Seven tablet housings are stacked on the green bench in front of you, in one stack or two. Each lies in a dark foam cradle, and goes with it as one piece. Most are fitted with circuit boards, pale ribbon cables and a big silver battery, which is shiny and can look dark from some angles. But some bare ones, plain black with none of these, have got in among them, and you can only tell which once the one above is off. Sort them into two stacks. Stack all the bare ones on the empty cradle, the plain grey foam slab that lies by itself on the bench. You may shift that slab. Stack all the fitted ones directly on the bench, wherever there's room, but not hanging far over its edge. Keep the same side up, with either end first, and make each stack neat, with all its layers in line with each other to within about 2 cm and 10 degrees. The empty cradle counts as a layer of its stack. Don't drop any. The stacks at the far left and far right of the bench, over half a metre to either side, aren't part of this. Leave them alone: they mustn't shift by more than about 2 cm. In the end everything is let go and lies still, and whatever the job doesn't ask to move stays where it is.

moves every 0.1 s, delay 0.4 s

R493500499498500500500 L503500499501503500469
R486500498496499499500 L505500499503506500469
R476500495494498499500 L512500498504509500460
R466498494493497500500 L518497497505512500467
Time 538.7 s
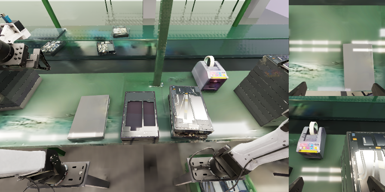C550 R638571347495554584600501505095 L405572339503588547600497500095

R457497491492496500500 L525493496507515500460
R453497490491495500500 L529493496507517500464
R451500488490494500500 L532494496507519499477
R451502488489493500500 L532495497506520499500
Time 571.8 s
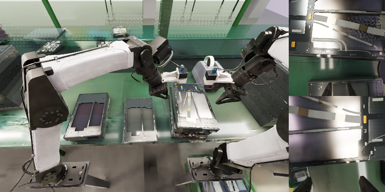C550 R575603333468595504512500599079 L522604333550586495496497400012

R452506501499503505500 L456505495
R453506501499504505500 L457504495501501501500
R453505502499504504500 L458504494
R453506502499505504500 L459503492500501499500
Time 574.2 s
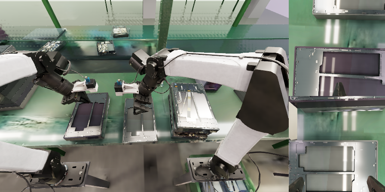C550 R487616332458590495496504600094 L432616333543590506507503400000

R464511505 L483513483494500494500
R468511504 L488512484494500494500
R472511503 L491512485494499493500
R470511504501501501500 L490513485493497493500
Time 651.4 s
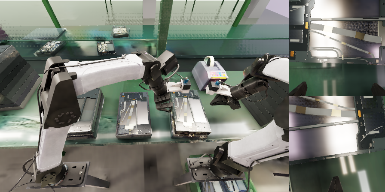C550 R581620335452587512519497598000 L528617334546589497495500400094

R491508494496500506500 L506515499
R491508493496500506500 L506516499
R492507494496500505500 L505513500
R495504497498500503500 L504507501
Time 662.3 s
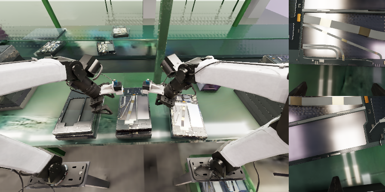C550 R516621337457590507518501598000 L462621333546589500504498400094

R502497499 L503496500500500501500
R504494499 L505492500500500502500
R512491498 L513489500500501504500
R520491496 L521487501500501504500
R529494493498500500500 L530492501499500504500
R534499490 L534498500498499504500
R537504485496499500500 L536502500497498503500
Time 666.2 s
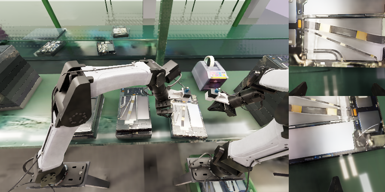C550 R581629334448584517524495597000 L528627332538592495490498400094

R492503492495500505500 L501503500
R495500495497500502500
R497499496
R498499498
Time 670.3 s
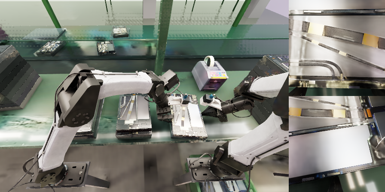C550 R574637332439578515525501597000 L532637331543590494490498401094

R481488493497501512500 L527475503503503486500
R480487492497501513500 L527475503503503486500
R478487492496501514500 L527475503503503486500
R476486491496501515500 L527475503503503486500
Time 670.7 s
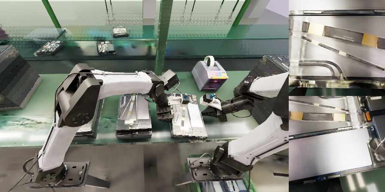C550 R574637332439577515525501597000 L532637331544590493490497401094

R474484490496501516500 L527475503503503486500
R473483490496501517500 L527475503503503486500
R471483489495501518500 L527475503504503486500
R470476489495501518500 L527470506505503486500
R470470490495501519500 L528465508506502485500
R469464488494501519500 L528459508506502485500
R468460487493501518500 L528453509506502484500
R467454486493501516500 L525448508505502483500
R466451486493501515500 L522446507505503482500
R462448486492501514500 L518439507506503480500
R460448486492501513500 L515430507508503479500
R453450486492500512500 L506424505509503478500
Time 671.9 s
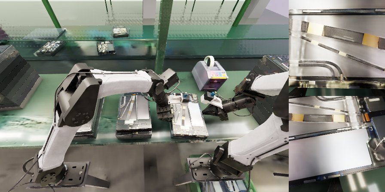C550 R574634332438577515526502597000 L532636332544589492490496401094

R448452485492499512500 L500424503509503478500
R445455485492499513500 L495427501508504479500
R445457486493498512500 L494430501508504480500
R445459489495498512500 L493433501509504480500
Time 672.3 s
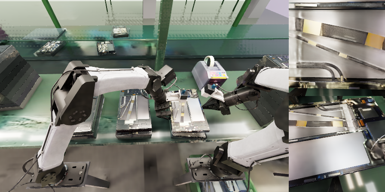C550 R570622334440578516526500597000 L528631333547588490492494401094

R445460492497497512500 L492436501509504480500
R444464494499497512500 L490441501509504481500
R444468497500496512500 L489447502509504482500
R442474499501496512500 L486454502509504483500
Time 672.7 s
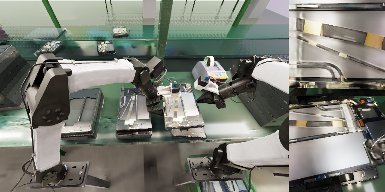C550 R559613335440579515524500597000 L518622333550586491494493400094

R442477501501495512500 L485459502509504483500
R441479502502495511500 L483463502509504484500
R441479503503495511500 L482466501509504485500
R440479505503495511500 L481469501508504486500
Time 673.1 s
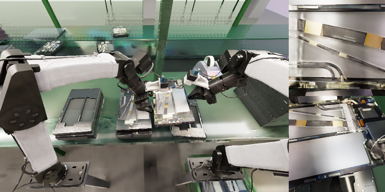C550 R548608336440579513522500598000 L507616332551586491495492400094

R440479505503495512500 L480471501507504486500
R439479507504495512500 L479473501507503487500
R438478507505494512500 L477474499507503487500
R436476506506494512500 L477474499507503487500
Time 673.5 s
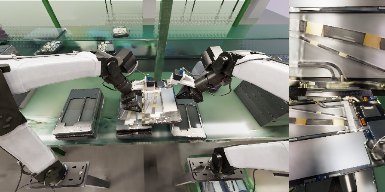C550 R534608336440579510519501598000 L492615331552585492497492400094

R435474507506493512500 L477475499506503487500
R438477506507493513500 L483478501507503487500
R440480505507492514500 L487482502507503486500
R448488502506492514500 L495490503507503486500
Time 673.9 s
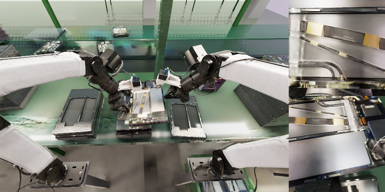C550 R523608336440580508517502599000 L481615331552585492499491400094

R453494501506491514500 L501496505507502487500
R462499501506492513500 L506503505506502489500
R469504501506493512500 L509508505506502490500
R475504500505494511500 L508509504505501492500
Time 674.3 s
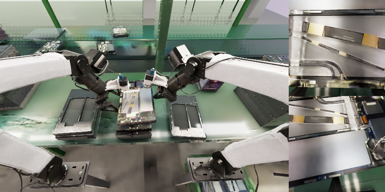C550 R512610337441580508516502599000 L470615332553585494501492400094

R479503501505494509500 L506509503503501493500
R482498502505495508500 L502508501501500497500
R486495502504496506500 L497509499499499500500
R492494502504497504500 L491511497498498505500
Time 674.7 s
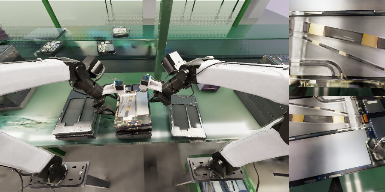C550 R509619337442581506515504599000 L467622331554584495502493400094

R498496502503499501500 L485513495497497508500
R505497502503500497500 L481512495498496511500
R512498503503502494500 L476511494498495514500
R518493504503503491500 L475501496499496515500
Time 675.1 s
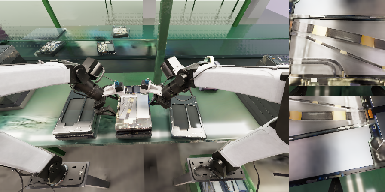C550 R509621336443582505516505599000 L467622331556583495501493400094

R520487506504503490500 L474493495499496515500
R516483509506503492500 L476491494499497514500
R511471511508502496500 L480483491499498511500
R508464511508501498500 L484476489499499509500
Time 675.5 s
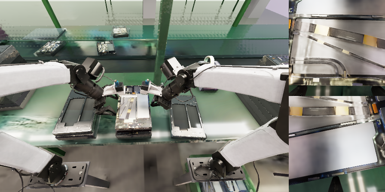C550 R511623335446584503516507598000 L467622332555584497502495400094

R505467511508500500500 L484482488498499508500
R504474511508500501500 L483491486497498509500
R505485509506500500500 L481504481494498510500
R504488509506500500500 L481508481493498510500
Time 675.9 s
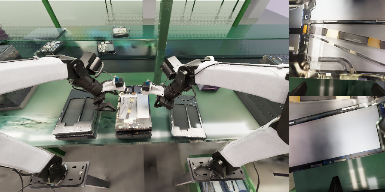C550 R515621334453588502519508598000 L466617335553585501503499400094

R503487511507500501500 L482508483494499510500
R502486512508500501500 L482507483494499510500
R501487511507500501500 L483507485495498509500
R500489508506500501500 L485506488496499508500
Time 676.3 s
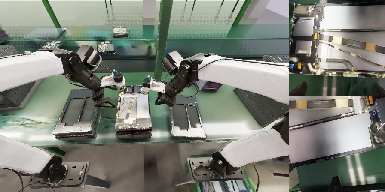C550 R515617333454589502519507598000 L467612337554584504503502400094

R500495505504500501500 L489506491497499506500
R500499503 L493507493497500504500
R499501502 L496505496497500502500
L498504498
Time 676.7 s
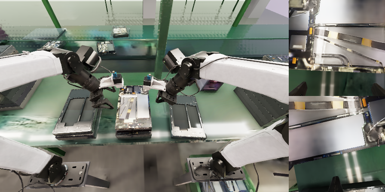C550 R516614335454588506518503598000 L465612334551586502504500400094

R499502500 L500502499
R500502499 L501502500
R500502498 L501502500
R500503498 L501502500
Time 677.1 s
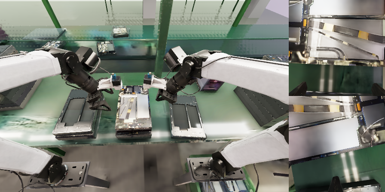C550 R516613337453588509518500598000 L462613332547588500504498400094

R500503498 L502502501
R501503498 L502501501
R501503498 L502501501
R501502498 L501501501
L501501501
hold
L502499501
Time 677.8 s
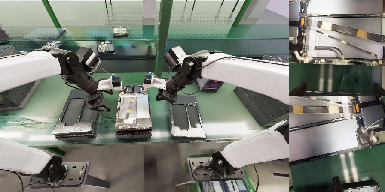C550 R516613337453588509518500598000 L462613332547589500504497400094

L502499501
hold
R502498499 L503495501501500501500
R504495499 L505492501501500502500
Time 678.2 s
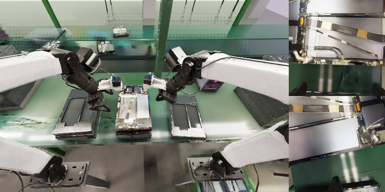C550 R516613337453588509518500598000 L462613332547589499504497400094

R512492498 L513489502501500504500
R520490498499501500500 L520487503501500505500
R528491498 L528490503500500505500
R533494495 L531495503500498505500
R536499493499499501500 L534498503500498505500
R537502490 L536499505501497504500
R536502490498497501500 L537497509502497502500
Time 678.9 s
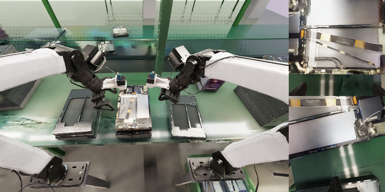C550 R520612337454588510521500598000 L468611332546589498500498400094

R534501491499496502500 L538497511503497501500
R534501491499496502500 L539496511503497501500
R534501490499496502500 L540496511504497500500
R534501489499495502500 L541496511504497500500
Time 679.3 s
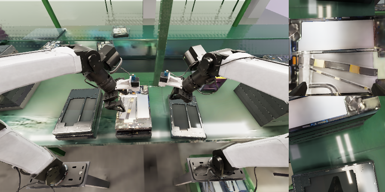C550 R533612337454588512525500597000 L480612330543590494497495400094

R533501489498495502500 L540496511504497500500
R532502488498495503500 L541496511503498500500
R532502488498495503500 L541497510503498500500
R530506489498495503500 L539500509503498501500
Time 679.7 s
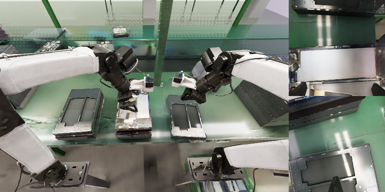C550 R546612337454588513527500596000 L493613331543590493495495400094

R528510489497494503500 L537504508503498502500
R524518490497494504500 L533511507503498504500
R522524490497495504500 L529517507503498505500
R519529491497495504500 L525523506503498506500
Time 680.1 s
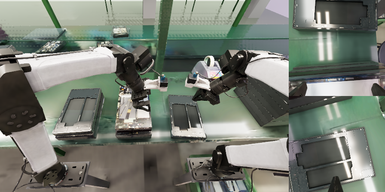C550 R559612336454588515528498596000 L507613332544590493493495400094

R518530495499496504500 L524526507503498506500
R511521498500496504500 L517516508504497505500
R509519499501496504500 L516513509504497504500
R508518500502497505500 L515510509505498503500
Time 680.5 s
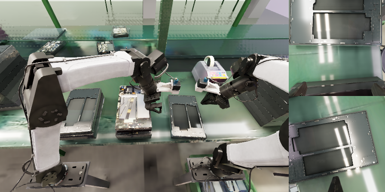C550 R569618334453587513527500596000 L518618332542591492491495400094

R508520498501498506500 L516511509505498503500
R505515498500498505500 L511510507504498503500
R502511499500497505500 L509509506503498502500
R501510500500498505500 L507506507504498502500
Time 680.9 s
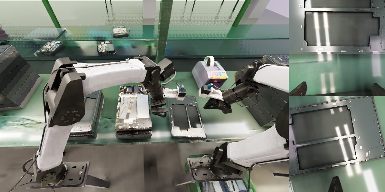C550 R575625333452587512526501597000 L524626332537593492491495401094

R500511498499499506500 L508505508504498501500
R500511497499499506500 L508505508504498501500
R499510497499499506500 L508506507504498501500
R497507497499499505500 L507503507504498501500
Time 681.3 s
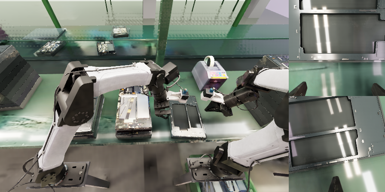C550 R578631333450586513525499597000 L527630332535593491490494401094

R496507497499499506500 L506502507504498501500
R496507497499499507500 L506502507504498501500
R496508497498499507500 L505502507504498501500
R495506496498499506500 L505502507504498501500
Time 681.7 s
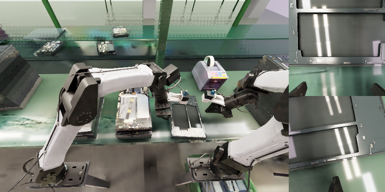C550 R579633333448585514525499597000 L528633332534594491490494401094

R494503496498499505500 L504500507504498500500
R494501496498500505500 L504498507504498500500
R495500496498500505500 L504498507504498500500
R495501496497500505500 L503498506504498501500
